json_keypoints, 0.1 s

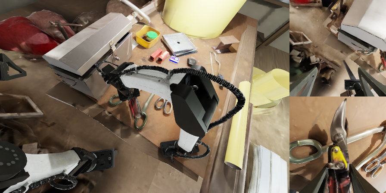R 298 7 67, 22 -18 -96, 17 -96 22, 49. L 281 387 304, 46 -2 -89, -2 -100 1, 94. Camera 34 15 574, 44 -15 -89, -13 -99 10
{"right": {"points": [272.1, 28.6, 181.8, 292.1, 40.5, 59.1, 303.7, -26.0, 74.1]}, "left": {"points": [225.8, 389.7, 410.6, 280.1, 330.3, 304.8, 282.2, 444.3, 303.4]}}

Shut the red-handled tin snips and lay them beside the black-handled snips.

{"right": {"points": [271.4, 28.2, 207.1, 301.2, 25.5, 90.2, 305.6, -0.3, 94.9]}, "left": {"points": [225.8, 389.5, 410.7, 280.0, 330.1, 305.0, 282.2, 444.1, 303.6]}}
